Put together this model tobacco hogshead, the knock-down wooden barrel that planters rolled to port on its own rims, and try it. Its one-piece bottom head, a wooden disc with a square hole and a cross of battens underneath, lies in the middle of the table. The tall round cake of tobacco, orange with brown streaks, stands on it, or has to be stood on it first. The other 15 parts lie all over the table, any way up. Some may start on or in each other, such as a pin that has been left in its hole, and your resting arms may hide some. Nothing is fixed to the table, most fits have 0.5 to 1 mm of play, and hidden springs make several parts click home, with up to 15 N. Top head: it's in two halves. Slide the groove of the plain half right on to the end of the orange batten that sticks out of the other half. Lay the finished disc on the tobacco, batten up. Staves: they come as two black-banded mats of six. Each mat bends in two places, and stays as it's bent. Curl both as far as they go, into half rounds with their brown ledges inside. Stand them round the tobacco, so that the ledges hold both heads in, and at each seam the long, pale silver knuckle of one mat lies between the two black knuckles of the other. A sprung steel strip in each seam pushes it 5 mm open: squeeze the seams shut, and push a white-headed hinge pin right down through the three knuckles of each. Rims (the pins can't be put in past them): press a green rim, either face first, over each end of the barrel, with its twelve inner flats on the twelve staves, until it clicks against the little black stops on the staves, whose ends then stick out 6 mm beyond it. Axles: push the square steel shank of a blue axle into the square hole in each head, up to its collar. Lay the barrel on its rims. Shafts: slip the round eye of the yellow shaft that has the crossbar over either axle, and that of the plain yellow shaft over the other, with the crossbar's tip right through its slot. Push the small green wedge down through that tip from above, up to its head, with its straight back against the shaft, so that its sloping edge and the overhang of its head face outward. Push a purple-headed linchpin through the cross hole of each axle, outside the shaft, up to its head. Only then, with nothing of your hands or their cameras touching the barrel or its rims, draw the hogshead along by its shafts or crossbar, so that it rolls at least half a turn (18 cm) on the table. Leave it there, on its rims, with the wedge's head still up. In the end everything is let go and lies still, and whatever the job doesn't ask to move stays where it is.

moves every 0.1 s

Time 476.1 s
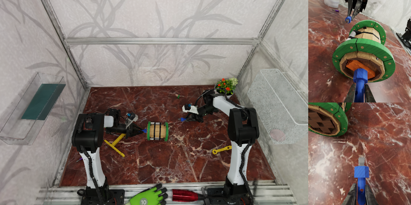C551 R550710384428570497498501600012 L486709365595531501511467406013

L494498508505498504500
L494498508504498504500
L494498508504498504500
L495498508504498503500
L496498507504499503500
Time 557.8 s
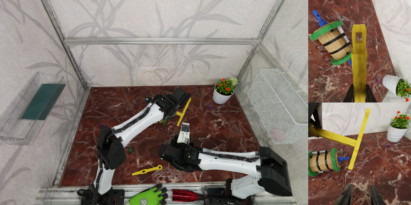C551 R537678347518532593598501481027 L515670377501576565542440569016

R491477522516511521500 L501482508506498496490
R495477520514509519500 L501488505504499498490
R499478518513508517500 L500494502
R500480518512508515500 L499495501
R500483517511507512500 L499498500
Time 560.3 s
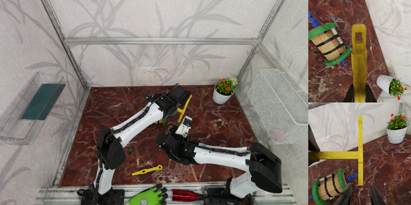C551 R535674357524520595592526471027 L516666379502573569540436566016

R502502509499499501500
R504503517499498502500
R504505521499497502500
R500508518498494501500
R494507512497493501500
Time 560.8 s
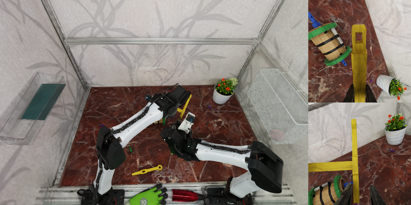C551 R539674363526520594591529469027 L516666379502573569540436566016

R492507510497493501500
R492506509498494500500
R493507509498494499500
R494509509498495499500
R494511509497495498500
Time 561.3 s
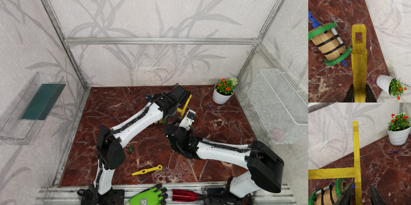C551 R540673366524520595590531470027 L516666379502573569540436566016

R494512509497495498500
R493514507497495497500
R492515505496495497500
R492515503496495497500
R492514502496495497500
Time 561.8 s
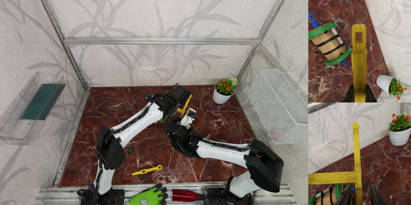C551 R540673368524519595590532471027 L516666379502573569540436566016

R492514502496495497500
R492514501496495497474
R494512501497496498474
R497509500498497498490
R498507500498498499491
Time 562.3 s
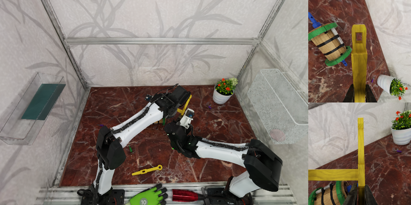C551 R538674368521521596592530473010 L516667379502573569540437566016

R499507500498499499491
R499506500
R499506500
R500506499 L501498500
R500505499 L501498500
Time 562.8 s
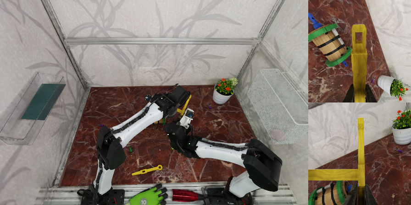C551 R538675369520521596592530474010 L515667379501573568540437566016

R501505499 L502498501
R501505499 L502498501
R501505499 L502498501
R501505499 L502498501
R501505499 L502498501500500499519
R501505499 L502498501500500499519
R501504499 L502498501501500499516
R502496499
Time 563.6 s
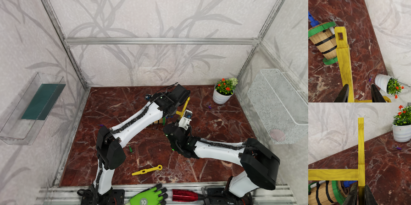C551 R538679368520525595593525474010 L516665379503572569538435566033

R501488500504501503491 L498505500
R500486501505501504491 L498506499
R500486501505501504491 L497500493
R500486501504501504491 L497495487
R501488500504501503491 L496485478
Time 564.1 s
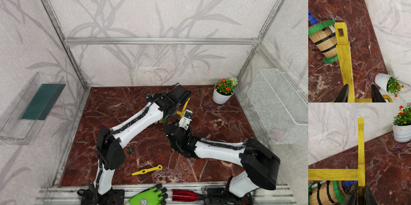C551 R538678368520524595593527474010 L517665378504573569539436566033

R501490500503501502491 L494474471
R501494500 L486466469499504505500
R502498500 L478465469498509509500
L471470468496514513500
L471476467495519516500
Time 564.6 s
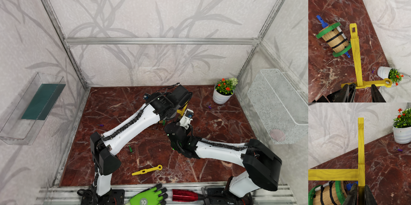C551 R538676368520522596592529474010 L514654367506574567548439563033

R501508499493497498491 L472483465493523517500
R502515498486494497491 L473488462493525518500
R502522498480491497491 L473495460492526519500
R500525498476489498491 L473502458492526519500
R497525498474487499491 L475508458492527519514
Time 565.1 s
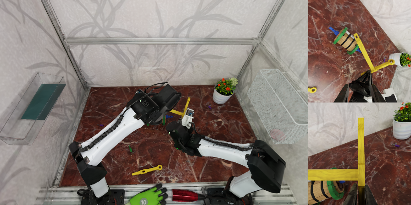C551 R541681368517535592595520475010 L504646354512578562572450549036

R495526496473486499491 L475510458492528518514
R495527494472486499491 L476510459493528517508
R495527493472486498491 L476510459494528517500
R495527492472486498491 L477511459494528516500
R495528492472485498491 L477511460494529516500
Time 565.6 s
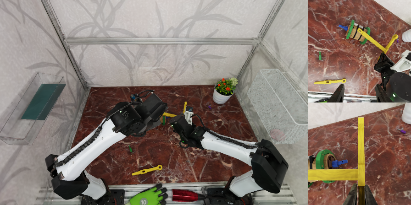C551 R542689368507560580598511483010 L495646340518583553590464525047

R494530491471485497491 L477512460495529515500
R493533490470485497491 L477514460495529515500
R490534489470485496491 L477520460496529514500
R489533488469485497491 L478524463496529514500
R484529487471486497491 L482533468496529513500
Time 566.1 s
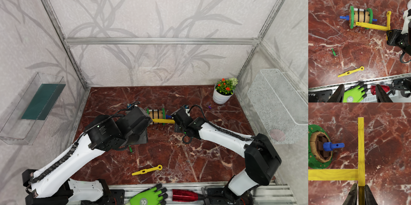C551 R541697367501580559600503494010 L485649326523586545597476495047

R481526487473487498491 L486537473497529512500
R485519487480490499491 L492543480498529511500
R491514487486493500491 L498543486499530508500
R496510489490496500491 L502543490500530506500
R497507492492498501491 L504542492501530505500
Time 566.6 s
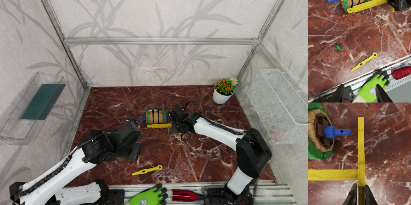C551 R538702366498588547600501502010 L480666318526590534592488463047

R497507493493498501491 L505541492502531504500
R496506494493499501491 L505541492502531503500
R497505496495499501491 L505541493502531502500
R498504498496500500491 L505541493503532501500
R500502498 L505541492504532500500
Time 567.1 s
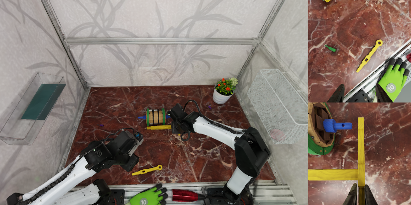C551 R537703364497591542600501504010 L478683314531592526576493435047

L506541491504532500500
L506540491504532499500
L507540492504532499500
L507527495504524498500
L510524496504523497500
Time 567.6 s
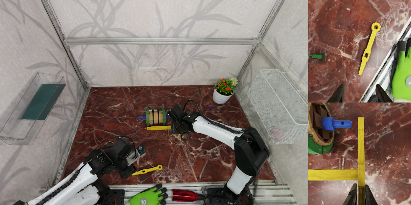C551 R537703364497591541600501504010 L477698311536591518552497414047

L511521498504521496500
L509525497503519497500
L508519497502516497500
L510515498502513497500
L510513499501511497500
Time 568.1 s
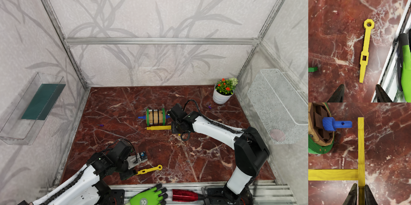C551 R537703364497591541600501504010 L479705311541590516536501407047

L509513498500509497500
L509512497499508497500
L508513497499508498500
L507514497498507498500
L507514496498507499500
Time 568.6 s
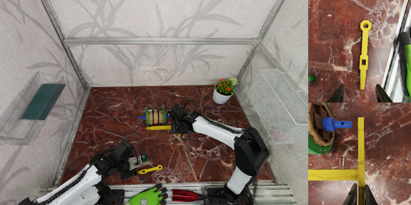C551 R537703364497591541600501503010 L481708311543589515529502404047

L506511496498506498500
L505508496498504498500
L504506496498503498500
L503505495497503499500
L503505495497503499500
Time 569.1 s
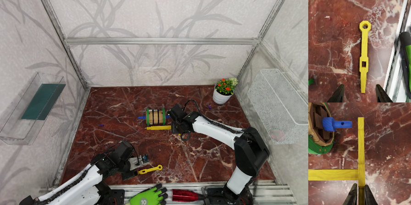C551 R537703364497591541600501503010 L482709311544589515527503404047

L502505495497503499500
L502505495497502499500
L501504497
L501501499
hold
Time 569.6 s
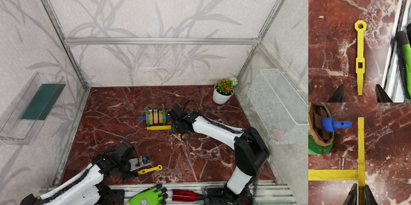C551 R537703364498591541600501503010 L482710310545588512524500403047

hold
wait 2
R496500501
R493500500499499501491
R491499500
R492500498
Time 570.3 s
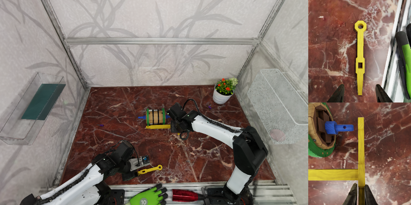C551 R536703365497591542600502503010 L482710310545588512524500403047

R495500496
R497502495
R498502494
R498502494
R498502494
R498502495
R498501495
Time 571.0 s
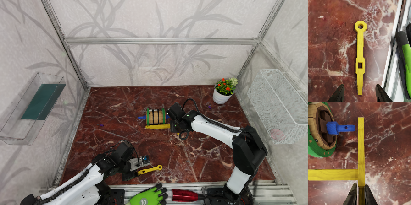C551 R535703365497591541600502503010 L482710310545588512524500403047

R498501497
R499501498
hold
hold
hold
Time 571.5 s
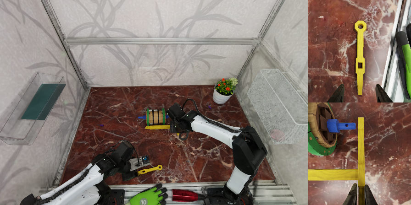C551 R535703364497591541600502503010 L482710310545588512524500403047

hold
hold
hold
R500501500
R500501499
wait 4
R498501499
R495501499
R493501499
R492501500
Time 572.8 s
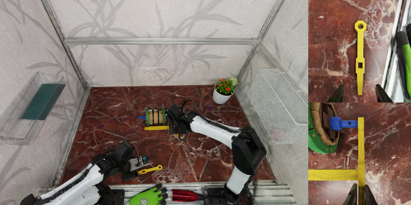C551 R534703363497592540600502504010 L482710310545588512524500403047

R494499502
R495498502
R496498502
R496498501
R496498501
R496498501
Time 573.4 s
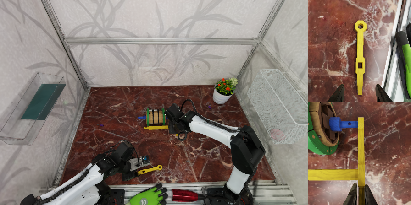C551 R533703364497591540600502502010 L482710310545588512524500403047

R496498501
R497499501
hold
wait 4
R498500500
R494500500
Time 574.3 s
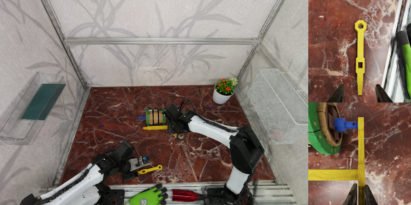C551 R531703364497591541600502504010 L482710310545588512524500403047

R492500500
R491499499
R493500498
R493500497
R493500498
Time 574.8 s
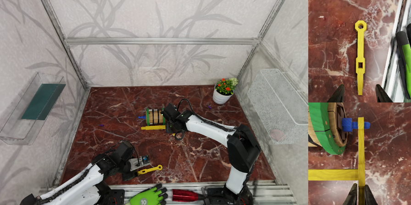C551 R528703364496591540600502505010 L482710310545588512524500403047

R494500498
R494500498
R494500498
R496500498
R498500499
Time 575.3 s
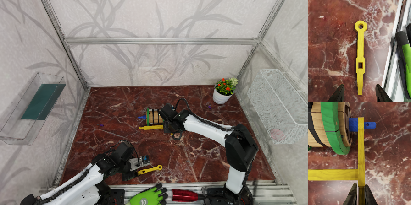C551 R526703364496591540600502505010 L482710310545588512524500403047

hold
hold
hold
hold
hold
hold
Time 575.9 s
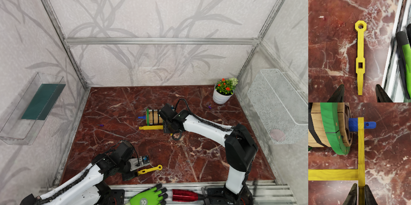C551 R526703364496591540600502504010 L482710310545588512524500403047

hold
hold
hold
L506506501499500506500
L512511502497501511500
L514517503497501515500
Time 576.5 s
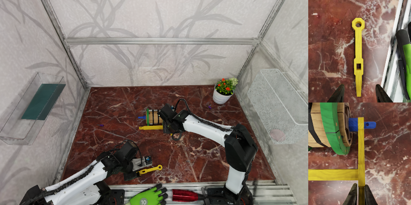C551 R526703364497591540600502504010 L484713309538592507522498403047

L511517506498499514500
L507515507500498511500
L506510507502498506500
L505509505502498504500
L504510503502499503500
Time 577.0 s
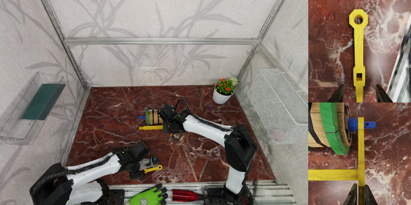C551 R526703364497591540600502504010 L486718311525597505523499403047

L504509502
L504510502
L504510502
L502510500
L500508498
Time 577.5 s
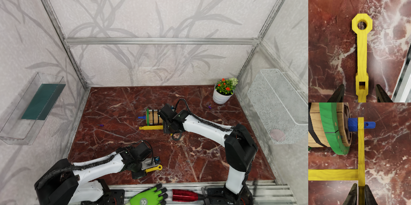C551 R526703364497591540600502504010 L488720312525597506523500403047

L498507497
L496507496
L496508496
L496508495498500502460
L495508495498500502460
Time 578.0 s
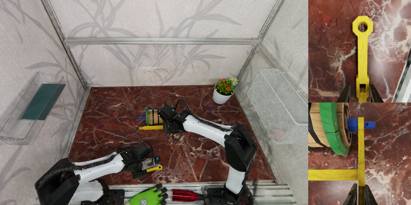C551 R526703364497591540600502504010 L489721312525597507523501403023

L496506496498500502472
L496505496499500502482
L496504496499500502482
L495504496499500502482
L495504496
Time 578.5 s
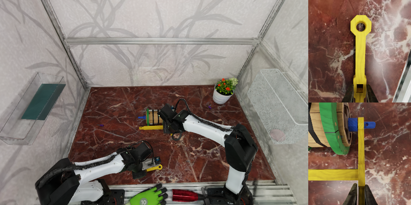C551 R526703364497591540600502504010 L489721312525597507523501403018

L495504496
L495505496
L495504496
L495504496
L495505496
L495504496
L495504496
L495494497498497501490
L494484498497495499490
L494477499496489495490
L497471501495484491490
L502467505494481486490
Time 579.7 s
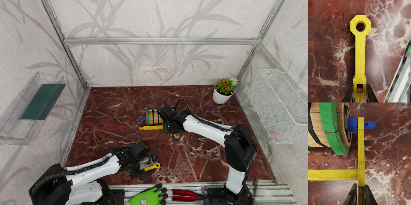C551 R526703364497591540600502504010 L486717312527596507533498406018

L504466505493480484490
L505465506493480483490
L506464506493480483490
L506463507493481482490
L506463508493481482490
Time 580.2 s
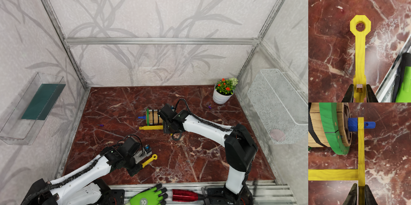C551 R526703364497591540600502504010 L484709314540591510556484419018

L506462509493481481490
L506462509493482480490
L505461510493482480490
L505461511494483480490
L505461514494483479490
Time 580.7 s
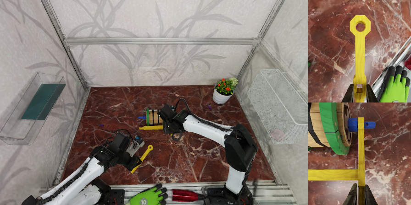C551 R526703364497591540600502504010 L483701318553584515571466439018

L504461515494484479490
L503462518494485478490
L504462520495486477490
L503464523496486477490
L503465526497487476490
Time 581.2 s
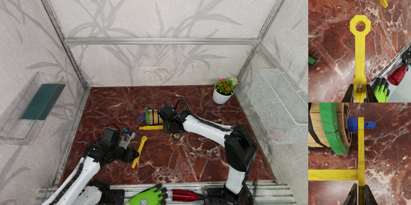C551 R526703364497591540600502504010 L480695325564574521575445464018

L502467530498487476490
L502470532499488476490
L502473533499489475490
L500476533499490475490
L499480533498490475490
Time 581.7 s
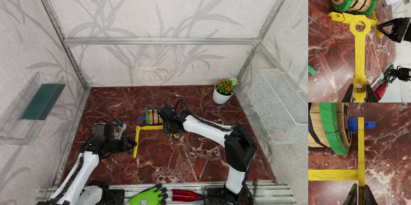C551 R526703364497591540600502504010 L477691337574560531566426486018

L498481533498491475490
L497480535499491474490
L496480537500491474490
L495483538500492474490
L494484539500493474490
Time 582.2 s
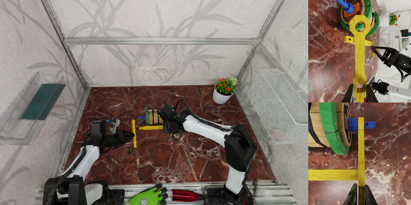C551 R526703364497591540600502504010 L473693349581543540544411507018

L493489539501494474490
L493493538502494474490
L496488527505497481490
L497487524507499483490
L498485522509500485490
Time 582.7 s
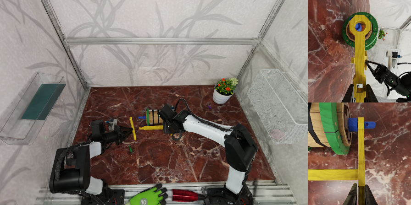C551 R526703364497591540600502504010 L471699360584527546520404520018

L498494520506500486490
L498494515505500488490
L502487513508501490490
L504485511509501492490
L506487508508502494490
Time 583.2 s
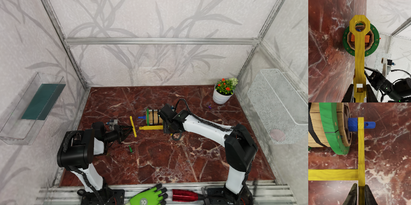C551 R526703364497591540600502504010 L471703365585518549506403524018

L507488507508502495490
L508489506507502496490
L508491506506502496490
L507492507506501496490
L504492507506500498490
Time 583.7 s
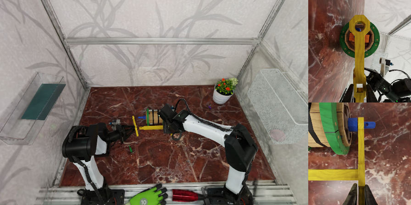C551 R526703364497591540600502504010 L474704366587513548501403525018

L501490506507500499490
L499488506508500500490
L499489505507500500490
L499491504506500500490
L499492504506500501490
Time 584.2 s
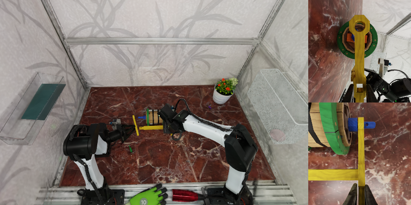C551 R526703364497591540600502504010 L474703367586511549500403523018

L499493503505501501490
L499495503504501501490
L500495503504501501490
L501495502503501501490
L501496502
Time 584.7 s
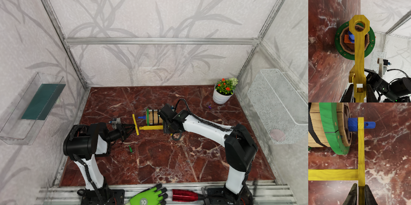C551 R526703364497591540600502504010 L474702368586511549501402520018

L500497501
L500498500
hold
hold
hold
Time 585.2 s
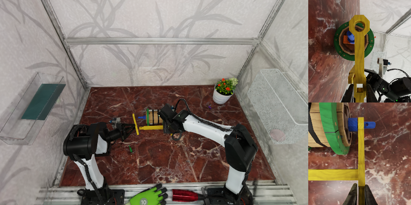C551 R526703364497591540600502504010 L474702368587511549501402519018

hold
hold
hold
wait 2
L501504499500500499490
L501508499
